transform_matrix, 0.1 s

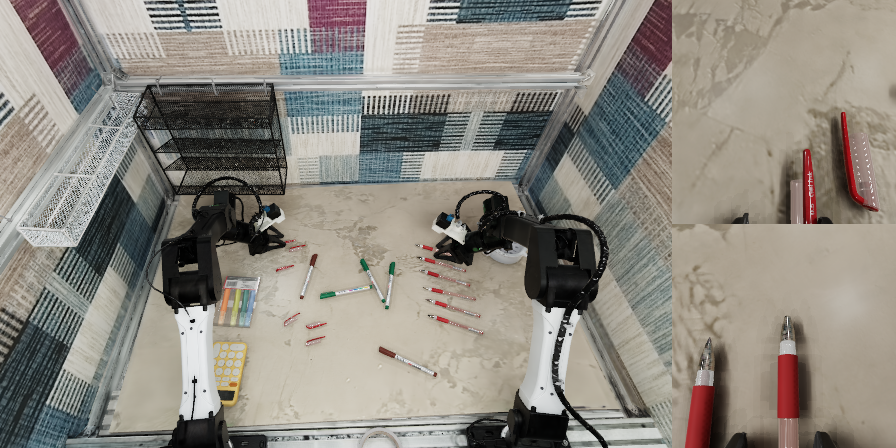R 477 -245 14, 25 67 -69, 92 -39 -4, 32. L 534 212 14, 19 -78 -60, -97 -25 3, 32. Camera -113 56 880, 63 -1 -78, -3 -100 -1
right matrix: 0.296 0.921 0.255 0.477 0.628 -0.389 0.674 -0.245 0.719 -0.039 -0.693 0.014; gripper: 0.032
left matrix: 0.172 -0.967 0.189 0.534 -0.573 -0.255 -0.779 0.212 0.802 0.026 -0.597 0.014; gripper: 0.032

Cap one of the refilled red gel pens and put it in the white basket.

right matrix: 0.278 0.924 0.263 0.473 0.622 -0.382 0.683 -0.247 0.732 -0.026 -0.681 0.073
left matrix: 0.163 -0.968 0.190 0.532 -0.566 -0.249 -0.786 0.212 0.808 0.020 -0.589 0.073
